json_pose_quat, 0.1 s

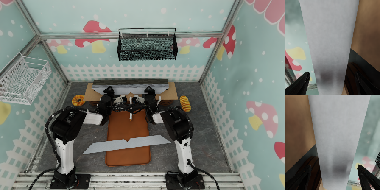R 533 -123 118, 98 2 -17, 17 2 98, 86. L 529 144 118, 98 2 -18, -18 0 -98, 86. Camera -119 -75 894, 63 0 -78, 0 -100 0
{"right": {"position": [0.533, -0.123, 0.118], "rotation": [0.454, 0.532, 0.551, 0.455], "gripper": 0.086}, "left": {"position": [0.529, 0.144, 0.118], "rotation": [0.461, -0.546, 0.538, -0.447], "gripper": 0.086}}

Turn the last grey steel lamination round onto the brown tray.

{"right": {"position": [0.506, -0.126, 0.122], "rotation": [0.447, 0.539, 0.558, 0.447], "gripper": 0.087}, "left": {"position": [0.501, 0.145, 0.123], "rotation": [0.458, -0.553, 0.540, -0.440], "gripper": 0.087}}
